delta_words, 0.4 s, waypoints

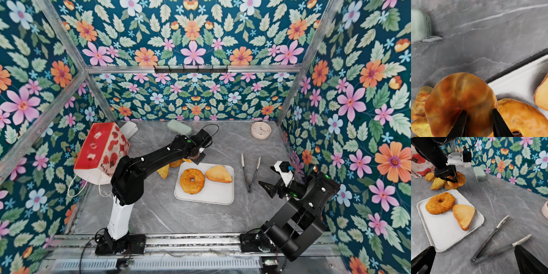R 260 670 335, -68 35 65, 70 1 72, 92. L -57 765 501, 0 89 46, 76 30 -57, 29. Camera 884, 0 77 63, 100 0 0

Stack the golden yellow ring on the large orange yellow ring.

R right 0 open 1 L right 3 down 5 near 69 cw 1 tipleft 1 close 4
